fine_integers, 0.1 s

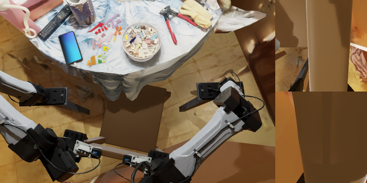R -288 -70 102, -4 8 -100, 97 -25 -5, 41. L -212 190 101, -6 -26 -96, -97 24 -1, 51. Camera -164 -14 830, 21 -1 -98, -3 -100 0
-28778,-6982,10151,-24205,-18698,-267,4070,-21235,19015,10088,17954,-23044,2553,5107

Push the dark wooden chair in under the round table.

-28379,-7160,9733,-24332,-18813,-389,0,-21323,19083,10095,17970,-23057,2430,849
